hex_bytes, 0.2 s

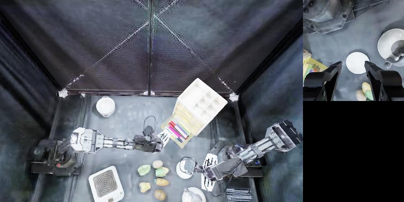R 289 941 84, 10 99 11, -28 13 -95, 42. L 121 1075 272, 41 83 38, -59 56 -58, 0. Camera 1134, 2 90 44, 100 -3 0

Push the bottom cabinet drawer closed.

80080080080080080053280A7C9838800800800FFF
